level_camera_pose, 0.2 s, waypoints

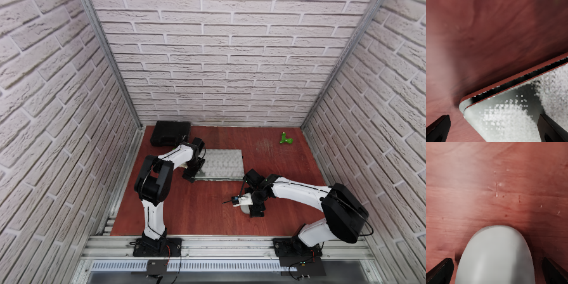R 195 856 303, -19 98 -3, -10 1 99, 93. L -82 847 476, 5 100 7, 41 -8 91, 93. Camera 879, 1 77 64, 100 -2 0
R549714326481598497490501599093 L479712369505600507541492591093

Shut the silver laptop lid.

L479714366502600503544497590093
